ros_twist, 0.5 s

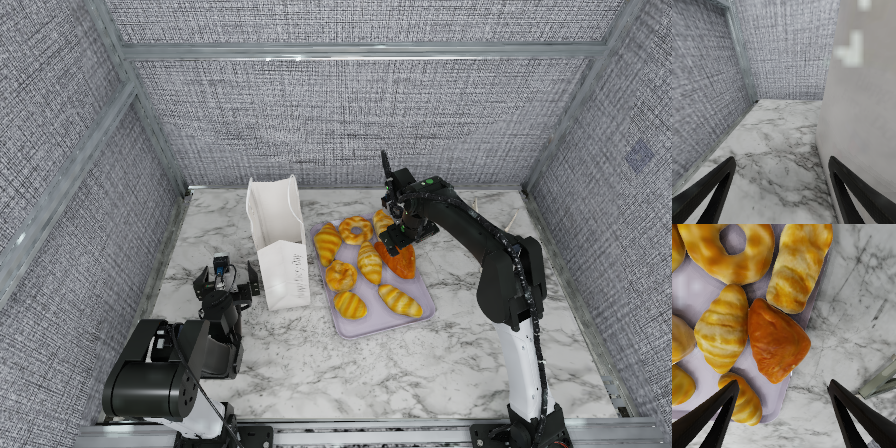R 448 -113 102, 20 -2 -98, 47 -88 11, 93. L 356 333 134, 97 20 -13, 19 -98 -8, 93. Camera -111 75 880, 63 0 -78, -1 -100 0

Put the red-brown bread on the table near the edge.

right_twist: {linear: {x: 0.001, y: 0.000, z: 0.001}, angular: {x: 0.00, y: 0.00, z: 0.01}}
right_gripper: {position: 0.093}
left_twist: {linear: {x: 0.000, y: 0.000, z: 0.000}, angular: {x: 0.00, y: 0.00, z: 0.00}}
left_gripper: {position: 0.093}
